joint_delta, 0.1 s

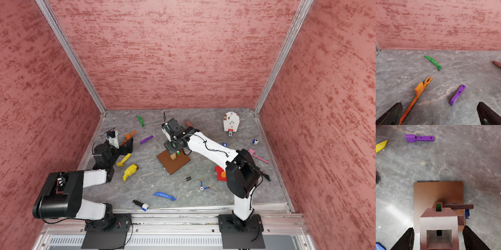R joints 44 106 90 -44 1 6, 332 20 162, 38 32 -87, 64 -77 0, 54. L joints 5 83 20 50 11 -3, 385 298 142, 96 -13 -24, -11 -99 9, 90. Camera -124 -60 889, 64 0 -77, 0 -100 0

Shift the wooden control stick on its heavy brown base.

R500500499501500500460
